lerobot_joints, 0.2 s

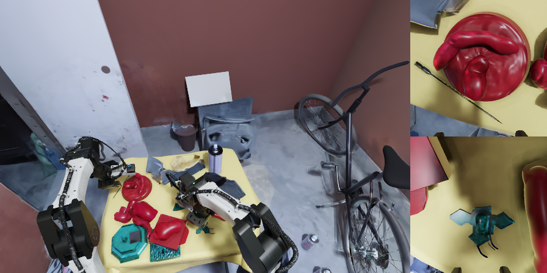R joints 34 103 75 -63 0 -17, 265 -50 76, -1 0 -100, 78 -62 0, 28. L joints 14 116 105 -66 16 96, 442 289 140, 28 -21 -94, -96 -13 -26, 51. Camera -63 -48 889, 69 -4 -72, -8 -100 -2
{"right_j1.pos": 34.4, "right_j2.pos": 102.8, "right_j3.pos": 75.0, "right_j4.pos": -62.8, "right_j5.pos": 0.0, "right_j6.pos": -17.4, "right_grip.pos": 30, "left_j1.pos": 13.6, "left_j2.pos": 116.4, "left_j3.pos": 105.5, "left_j4.pos": -65.6, "left_j5.pos": 15.8, "left_j6.pos": 95.9, "left_grip.pos": 54}

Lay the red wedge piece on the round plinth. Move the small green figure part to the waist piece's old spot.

{"right_j1.pos": 34.4, "right_j2.pos": 102.8, "right_j3.pos": 75.0, "right_j4.pos": -62.8, "right_j5.pos": 0.0, "right_j6.pos": -17.4, "right_grip.pos": 30, "left_j1.pos": 13.9, "left_j2.pos": 115.3, "left_j3.pos": 105.8, "left_j4.pos": -67.8, "left_j5.pos": 15.5, "left_j6.pos": 95.8, "left_grip.pos": 56}
